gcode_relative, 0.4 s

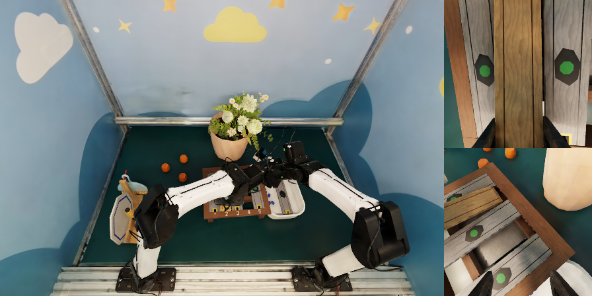R 352 -112 153, 37 60 -71, 85 -53 -1, 60. L 259 32 114, 28 15 -95, 3 -99 -15, 43. Camera -125 58 890, 64 -1 -77, 0 -100 2

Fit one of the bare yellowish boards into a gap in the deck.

T1 G91 G1 X0.0 Y0.0 Z0.0 A0.0 B0.0 C0.0 S60.6
T2 G91 G1 X0.7 Y-5.3 Z-2.5 A-0.7 B0.1 C0.0 S0.0
